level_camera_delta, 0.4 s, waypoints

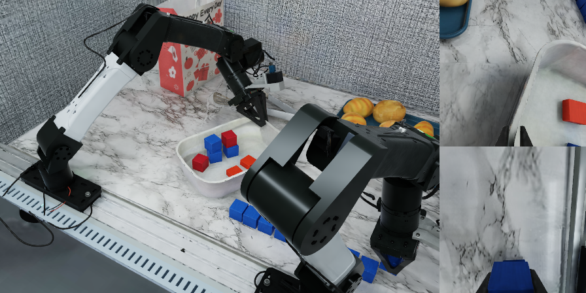R 311 588 393, 19 98 -11, -55 1 -83, 30. L 113 594 817, 51 63 -59, -57 -26 -78, 11. Camera 658, 0 64 77, 100 0 0

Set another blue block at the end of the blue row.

R505544500501493501485 L500500500500500500491
